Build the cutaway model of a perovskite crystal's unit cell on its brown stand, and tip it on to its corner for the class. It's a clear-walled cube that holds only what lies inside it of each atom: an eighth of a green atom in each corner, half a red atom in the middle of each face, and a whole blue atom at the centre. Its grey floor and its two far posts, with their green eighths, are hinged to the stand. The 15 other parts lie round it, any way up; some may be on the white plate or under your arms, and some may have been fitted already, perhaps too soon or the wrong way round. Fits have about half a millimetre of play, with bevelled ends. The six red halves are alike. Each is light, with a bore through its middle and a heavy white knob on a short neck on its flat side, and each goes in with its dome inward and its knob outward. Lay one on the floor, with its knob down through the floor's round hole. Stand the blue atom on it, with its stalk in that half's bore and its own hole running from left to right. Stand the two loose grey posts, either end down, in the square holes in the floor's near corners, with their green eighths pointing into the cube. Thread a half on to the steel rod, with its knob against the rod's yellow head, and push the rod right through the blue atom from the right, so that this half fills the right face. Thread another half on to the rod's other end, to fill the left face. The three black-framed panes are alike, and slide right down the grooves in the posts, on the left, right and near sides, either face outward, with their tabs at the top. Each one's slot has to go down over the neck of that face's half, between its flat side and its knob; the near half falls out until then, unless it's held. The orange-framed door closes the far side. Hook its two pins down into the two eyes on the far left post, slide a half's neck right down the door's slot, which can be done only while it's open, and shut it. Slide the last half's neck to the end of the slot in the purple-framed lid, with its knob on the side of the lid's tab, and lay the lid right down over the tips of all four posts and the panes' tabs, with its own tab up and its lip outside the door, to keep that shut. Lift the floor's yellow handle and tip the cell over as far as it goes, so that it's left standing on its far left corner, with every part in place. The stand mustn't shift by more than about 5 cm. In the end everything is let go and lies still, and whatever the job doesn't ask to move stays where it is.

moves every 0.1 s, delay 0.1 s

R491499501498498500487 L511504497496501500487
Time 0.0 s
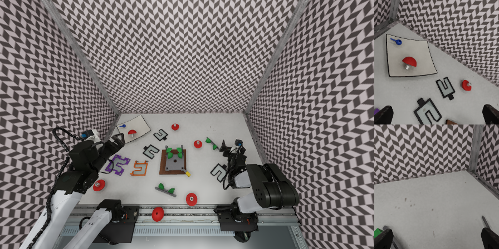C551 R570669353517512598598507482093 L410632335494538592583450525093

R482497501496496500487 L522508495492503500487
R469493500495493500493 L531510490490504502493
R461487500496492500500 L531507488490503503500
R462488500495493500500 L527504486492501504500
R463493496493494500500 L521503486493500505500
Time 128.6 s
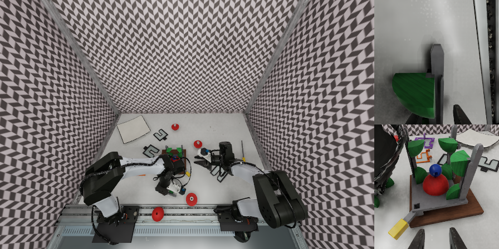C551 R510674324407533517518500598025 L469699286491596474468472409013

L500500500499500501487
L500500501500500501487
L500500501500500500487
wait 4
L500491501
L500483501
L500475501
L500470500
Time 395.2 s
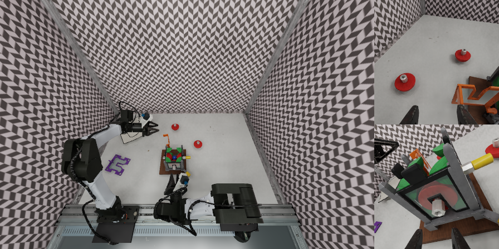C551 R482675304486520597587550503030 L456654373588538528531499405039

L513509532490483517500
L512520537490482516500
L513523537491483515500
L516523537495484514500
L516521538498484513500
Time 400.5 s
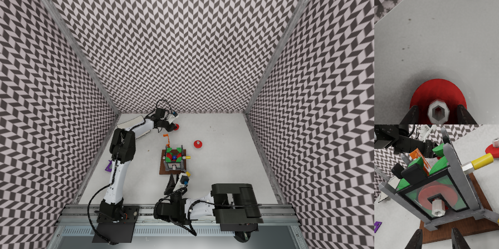C551 R482675304486520597587550503030 L476692402554572543562500422039

L504492502
L504492502
L504493502
L503495500
L502499498
L501502497
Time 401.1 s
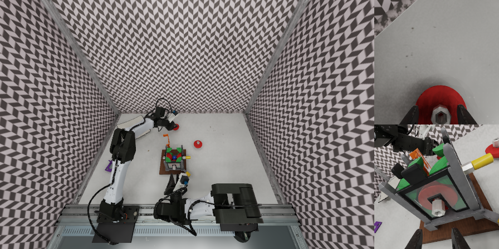C551 R482675304486520597587550503030 L477689404556570544562501421039

L500502497
L500502498
hold
hold
hold
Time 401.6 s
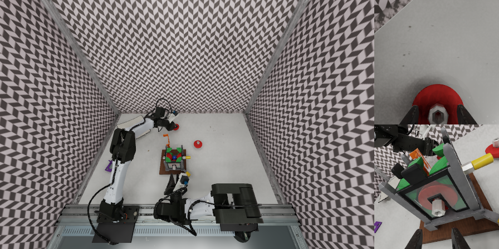C551 R482675304486520597587550503030 L477690403556571543561500421039

L500500500500500500468
L500500500500500500468
L500500500500500500484
L500500500500500500489
L500500500500500500489
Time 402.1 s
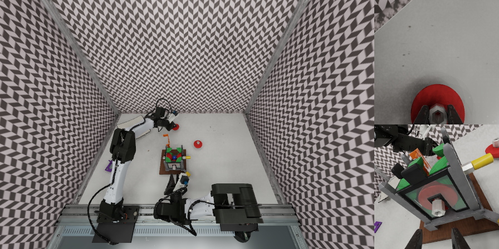C551 R482675304486520597587550503030 L477690403556571543561500421019

L500500500500500500489
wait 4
L500492500
L500484500
L499475500
L500468501
L500464501
L500461501
R500491504497499496500 L500459500502498498490
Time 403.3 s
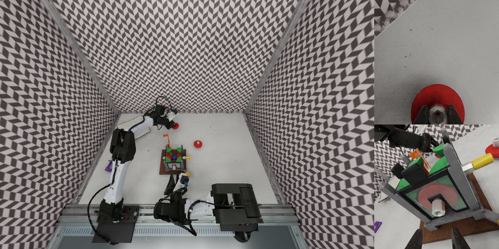C551 R482675304486520597587550503030 L477685403555572542561499421019

R499481509495498491500 L500458499502496496490
R499462515491494486500 L500452496501491492490
R499445520488492484500 L501440496501486489490
R504443521486488482500 L501432493501482485490
R507450519485485480500 L501429494502479482490
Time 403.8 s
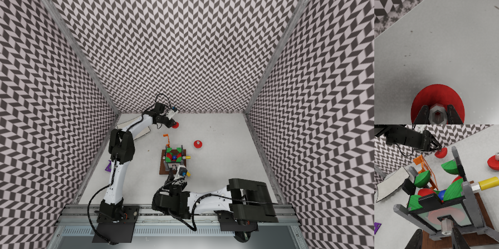C551 R482662310485528595591542502030 L477679401556572541567491426019

R510468516487484480500 L499436493501477480490
R509478513488484482500 L498443493500476479490
R506486510489484485500 L496450492499476479490
R503486509491485489500 L496451492499476479490
R500486508492485492500 L496450491500477479490
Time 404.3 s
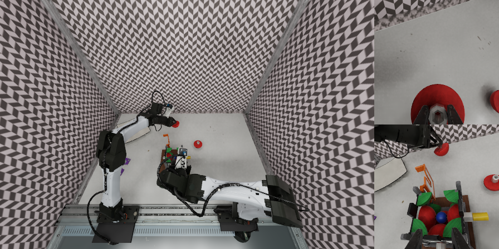C551 R487650318480544587596526509030 L478668393558566548579469447019

R498486508493485494500 L495449491501477478490
R496488508494485496500 L494449490502478477490
R495488507495485497500 L493449489502478477490
R494489507496485498500 L492450489503479476490
R493488508497484499500 L492450488503479476490
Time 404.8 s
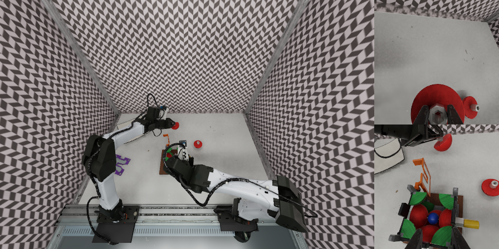C551 R489650323475555579597515521030 L477662384559558556579445474019

R492488508498484501500 L491451487503480476490
R491487508499484502500 L491450487503480475490
R489487507499484503500 L490450486504481475490
R488488508500484503500 L489452485504481474490
R488487508501483503500 L489453485504482473490
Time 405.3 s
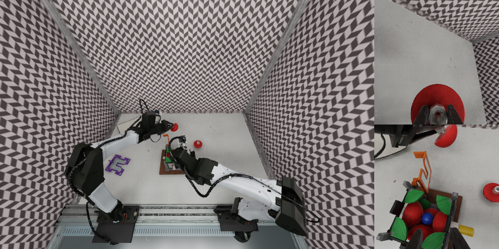C551 R490652327468562572594510533030 L475655374559549564567426495019

R488487509502483504500 L488453485504483473490
R488487509503482504500 L488453485505483472490
R489487509504481504500 L487453484505484471490
R490487507504480504500 L487455483505484471490
R491487506505479504500 L486456484504485470490
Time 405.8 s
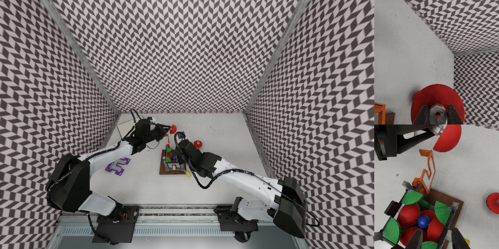C551 R490653331459564565588508548030 L473650365560537571543410511019

R493484506506479505500 L486459485504485470490
R494480506508478505500 L486462486504486470490
R497476506509479506500 L487470489503488473490
R498473505510480506500 L489475491503489475490
R499470504511481506500 L491482495503490478490
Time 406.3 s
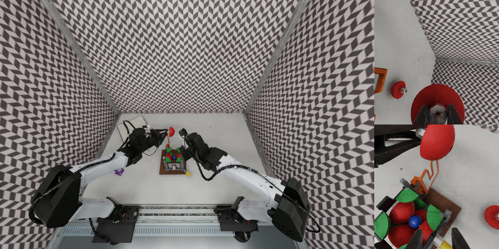C551 R493652335450564558578505562030 L470648358559527576518404521019

R500468502512482506500 L493486497502491481490
R500467501512484507500 L493490501502492485490
R499467500511486507500 L494493504503492488490
R498469500510488507500 L495497505503493491490
R495475499508491506500 L495500505503494493490
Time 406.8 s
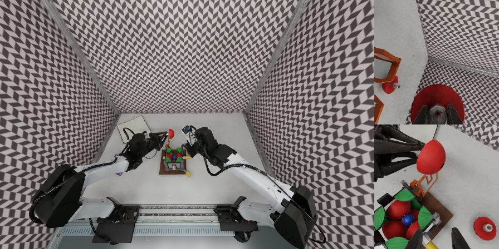C551 R497647337442559556570501572030 L470652356558524578501404528019

R493478498507493506500 L494497504505495495490
R492479498506494506500 L494493504507495495490
R493479498506495506500 L494490504507495496490
R493479499506496507500 L494490504507496496490
R493479499505496507500 L494491504507496497490
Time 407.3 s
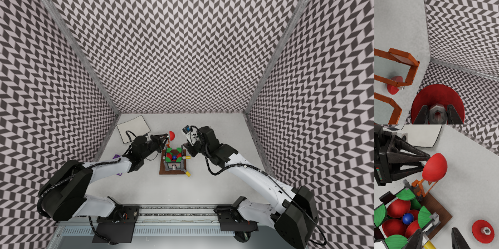C551 R497646337439558554566500575030 L470657356558524578499405531019

R494481500505497506500 L494491503507496497490
R496487501504498504500 L493492503507496497490
R497492502502499502500 L493492503507496497490
R499496501 L493492503506496498490
R500497501 L493492503505496498490
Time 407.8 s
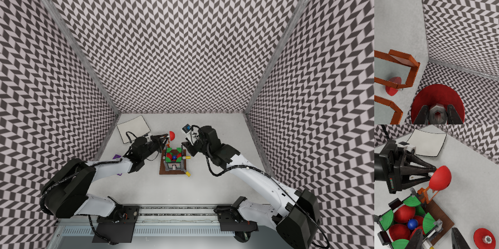C551 R495642336435553554564500577030 L470657356558522578497404529019

R500498501 L493493503505496499490
R500498501 L493493503504496499490
R500498501 L493493503504496499490
R500498501 L494493502504496499490
L495493502504497499490
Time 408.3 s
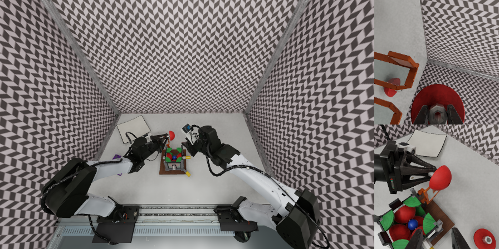C551 R495641337434552554564500577030 L470657356557521579497404528019

L496493502503498499490
L499492502503499499490
L500494501
L500495500
L500496500
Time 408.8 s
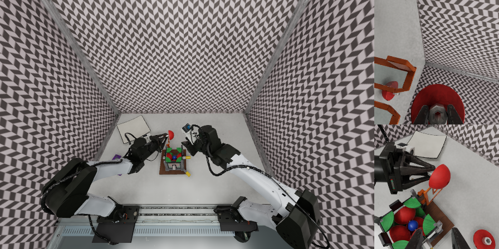C551 R495641337434552555564500577030 L469656357555519581495403525019

L500497500
L500497500
L500498500
L501497499
L501498499
L500498500
L500498500
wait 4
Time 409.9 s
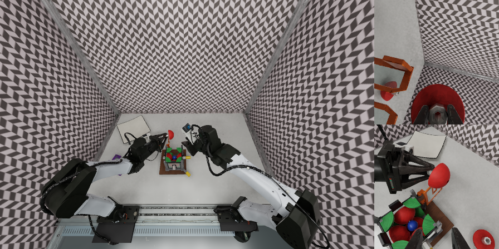C551 R495641337435552555564500577030 L469656357555518581495403525019

hold
L499502501501500499490
L498503502
L498507502501501499490
L499513501
L499521500
L500527499497502501490
L500523498497502501490
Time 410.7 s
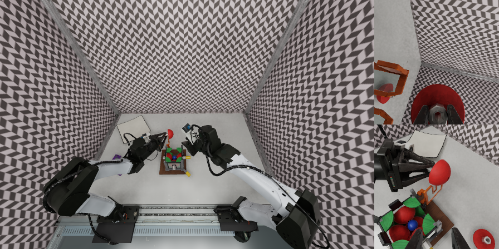C551 R495641337435552555564500577030 L468656358555515582494403522019

L500517498498502501490
L500514498
L500516498
L499519498498502501490
L499520497498502501490
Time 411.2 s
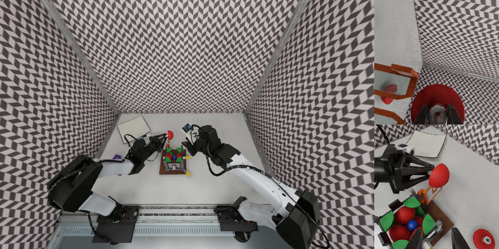C551 R495641337435552555564500577030 L467659358555515582494403522019

L500519497498502501490
L500519497497502501490
L500519498497502501490
L499518498497502501490
L500517497497502501490
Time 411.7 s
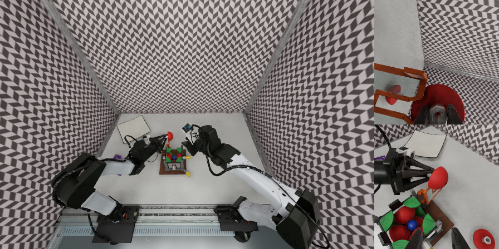C551 R495641337435552555564500577030 L467661358555515582494403522019

L501515497497502501490
L501514497497502501490
L501514497497502501490
L501514497497502501490
L501512498497501501490
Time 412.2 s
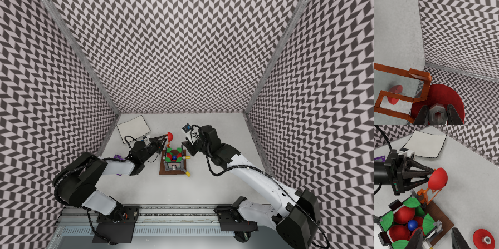C551 R495641337435552555564500577030 L467663357556517581495403524019

L501507498
L500502499
hold
hold
hold
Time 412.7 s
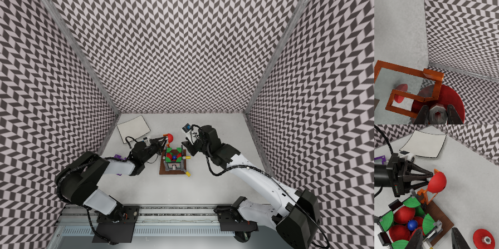C551 R495641337435552555564500577030 L467665357556518581495403525019

hold
L501501500501498499490
L501501499501496498490
L500503500501496498490
L499503500501496499490
L499503502501497499490
L499503501
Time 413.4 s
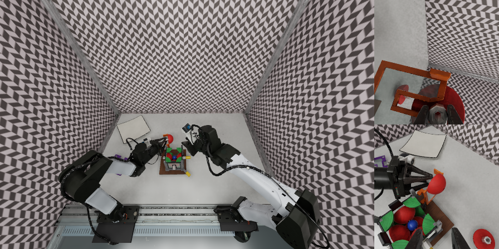C551 R495641337435552555564500577030 L467667356555517582494403524019

L500504501
L500504501
L501502501501499499490
L502501500502500498490
L501504501
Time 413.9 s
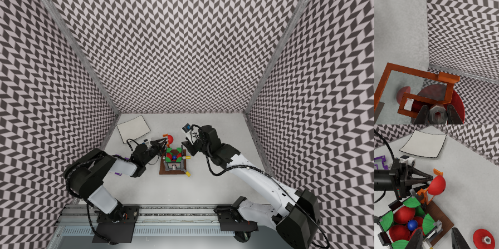C551 R495641337435552555564500577030 L467669357555517582494403524019

L500508501
L500510501501501499490
L500509501
L502504501
L501502501501502499490
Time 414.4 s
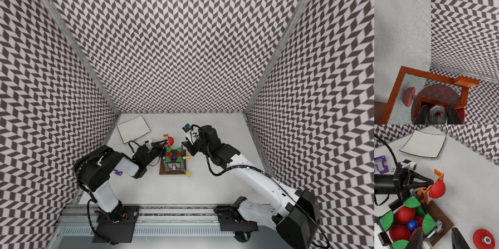C551 R495641337435552555564500577030 L467674357555517582494403524019

L500502501
L500505501500501500490
L500508500
L500508500499501501490
L500505500
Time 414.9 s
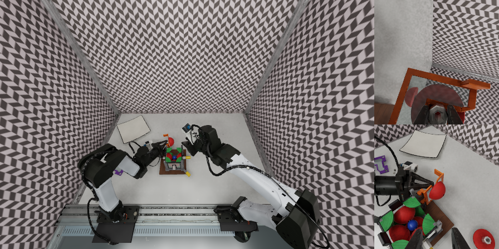C551 R495641337435552555564500577030 L467676357556517581494403524019

hold
hold
hold
hold
L500501501500500500514
L500500501500500500513
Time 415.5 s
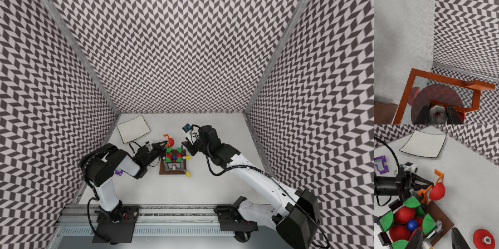C551 R495641337435552555564500577030 L467677357557517580494403525021

L500500501500500500510
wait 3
L497500495
L493499491
L490498486
L489494485
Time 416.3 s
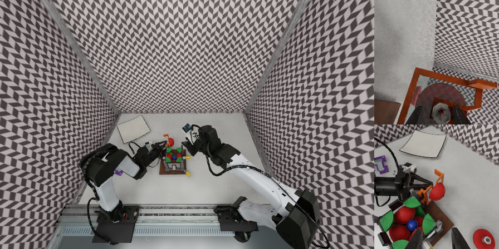C551 R495641337435552555564500577030 L465678355556518581495403526031

L491491485
L493491486
L494492488
L495492490
L495490491
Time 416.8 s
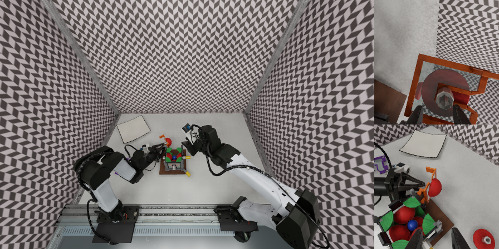C551 R495641337435552555564500577030 L462678350556519580495404527031

L495488492
L495487493503500499500
L497488495503500499500
L498490497
L499492498
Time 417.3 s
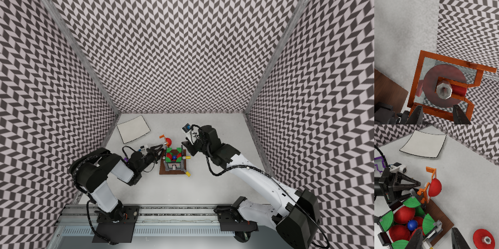C551 R495641337435552555564500577030 L461677348556519580495404527031

L499492498
L500492498
L499492498
L500493499
L500495499
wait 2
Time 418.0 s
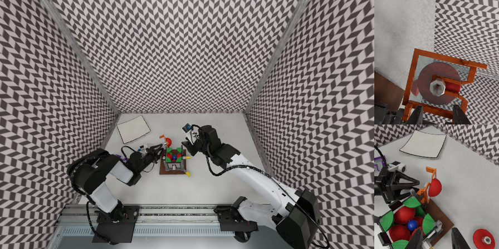C551 R495641337435552555564500577030 L460675348557517581495403525031

hold
hold
L497499496499502505469
L493498491498505510469
L490499485497509517489
L488508480495512523500
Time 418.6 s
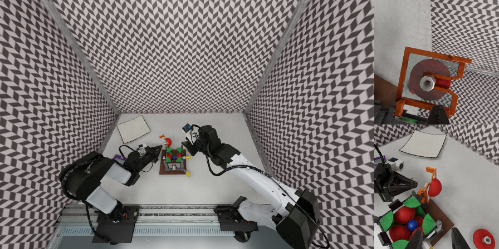C551 R495641337435552555564500577030 L458669347558515580499402519000

L491523478491515526500
L495533477488518528500
L498534481488521527500
L500527483489523526500
L501521485490524523500
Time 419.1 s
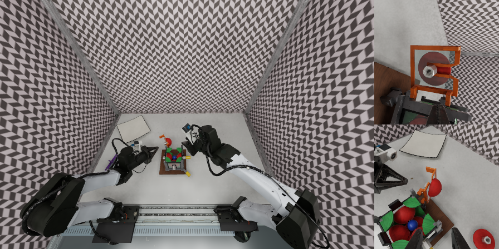C551 R495641337435552555564500577030 L455670342564534569531407518000

L502518485490525520500
L502516487490525517500
L502514490491524514500
L503514497490524511500
L505516502489524508500
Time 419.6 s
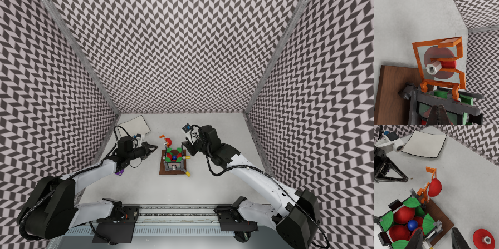C551 R495641337435552555564500577030 L455669344570549552553415508000

L507519504488520505500
L509521501489516503500
L509522497489512501500
L507519498489509500500
L507515499490507500500
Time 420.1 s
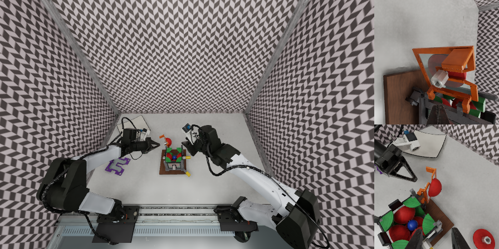C551 R495641337435552555564500577030 L457673349575555536558419503000

L506512500491505500500
L505512499491505499500
L505513499491505499500
L505514499491505499500
L505512497491504499500
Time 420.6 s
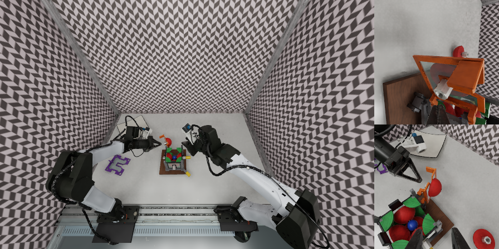C551 R495641337435552555564500577030 L458675352576556532559419502000

L504510495492503499500
L503508493492502499500
L502508493492502499500
L502508493492502499500
L502508493492502499500
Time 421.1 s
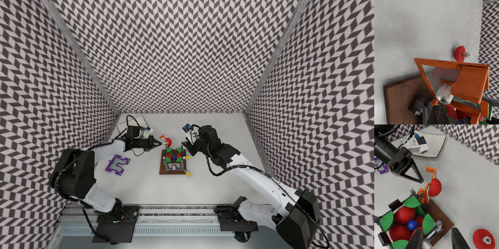C551 R495641337435552555564500577030 L458676352577556531559419502000

L502507494493502499500
L501505494494501500500
L501503496497501500500
L500501498
hold
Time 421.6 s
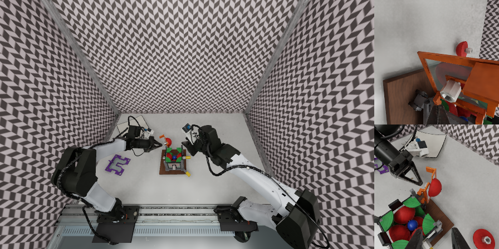C551 R495641337435552555564500577030 L459678351577558526558419506000

hold
hold
hold
L504499505
L508498509501499500500
L509498511501501502500
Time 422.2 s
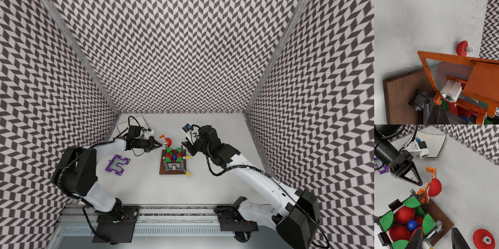C551 R495641337435552555564500577030 L459678352577558526558419506000

L510499510500504505500
L510500509500506507500
L509503506499508509500
L508507501498508510500
L507510499498509511500
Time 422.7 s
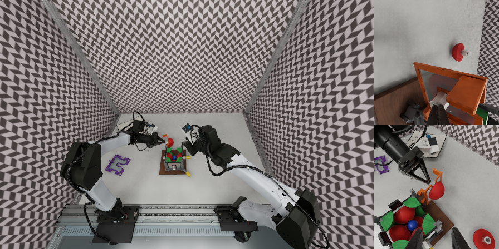C551 R495641337435552555564500577030 L464675357578559521561421500000

L506510497498509512500
L506510497498509512500
L506509496498509512500
L506509495498509512500
L505510494498509513500
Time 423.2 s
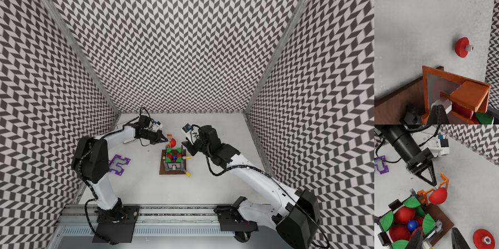C551 R495641337435552555564500577030 L468675358574566511567426492000

L505510493498509513500
L505510492498509513500
L505510491498509513500
L504510490497509513500
L504510490497509513500
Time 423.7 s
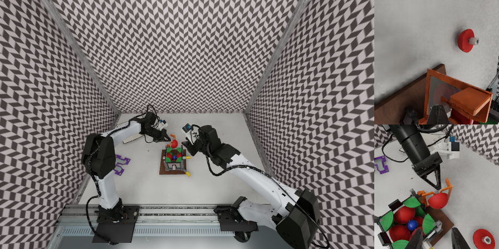C551 R495641337435552555564500577030 L473675358568573503572433483000

L503510489497509513500
L503510488497509513500
L503510486497509513500
L502510486497510513500
L501510485497510514500
